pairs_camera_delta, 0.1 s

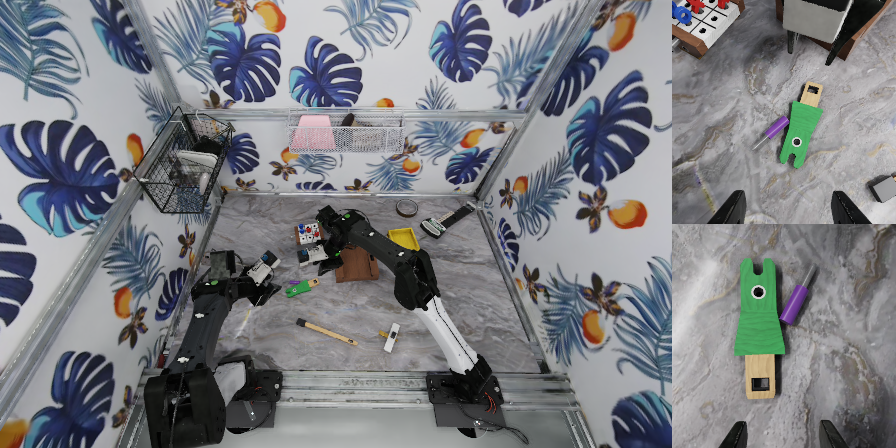R -59 149 960, -47 67 58, -40 -74 54, 42. L -194 179 854, 51 7 86, 69 56 -45, 50. Camera 907, 0 -63 -78

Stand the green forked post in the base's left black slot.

R: position x=+1 y=+11 z=-6 rotation rx=-2.9 ry=-0.6 rz=-1.6 | L: position x=+0 y=+0 z=+0 grip=-1
